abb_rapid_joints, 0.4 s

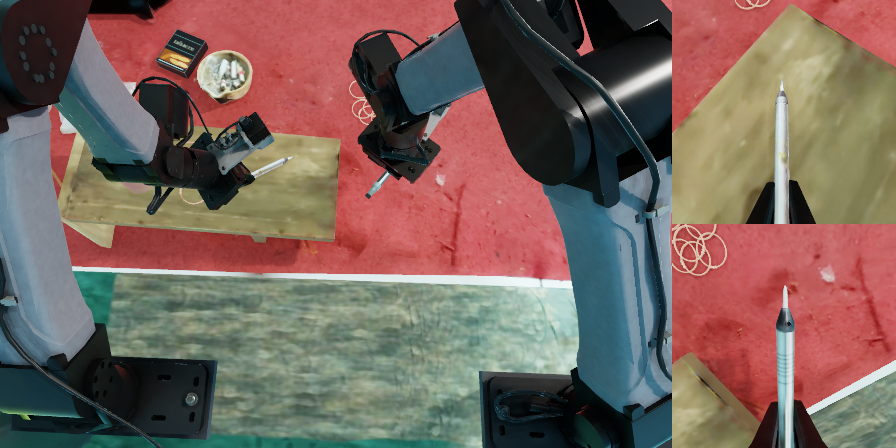R joints 29 138 74 -20 5 66, 350 -66 161, 11 -3 -99, -61 -79 -4, 12. L joints -1 139 45 23 26 49, 332 176 134, 28 -44 -85, -82 -57 2, 11. Camera 35 1 848, 29 3 -96, 4 -100 -2
T_ROB_R: MoveAbsJ [29.3,138.1,74.0,-20.5,5.1,66.0], vmax, fine, tool0;
T_ROB_R: g_MoveTo 11.6;
T_ROB_L: MoveAbsJ [-0.6,138.9,45.3,23.3,26.4,49.1], vmax, fine, tool0;
T_ROB_L: g_MoveTo 11.2;

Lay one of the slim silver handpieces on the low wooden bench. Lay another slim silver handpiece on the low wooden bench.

T_ROB_R: MoveAbsJ [29.8,138.1,74.3,-22.6,6.0,66.1], vmax, fine, tool0;
T_ROB_R: g_MoveTo 0.0;
T_ROB_L: MoveAbsJ [-1.0,135.7,46.2,22.8,29.9,49.0], vmax, fine, tool0;
T_ROB_L: g_MoveTo 0.0;
